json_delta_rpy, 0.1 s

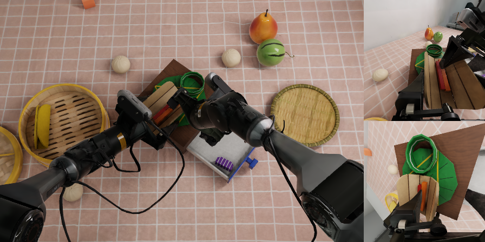R 370 -13 87, 30 33 -90, -60 -67 -44, 99. L 379 55 114, 61 -66 -44, -74 -67 0, 89. Camera 16 7 941, 38 0 -93, -5 -100 -2

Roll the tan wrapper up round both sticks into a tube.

{"left": {"rotation": {"roll": 0.1, "pitch": 0.0, "yaw": -0.1}, "grip": 0.81}}
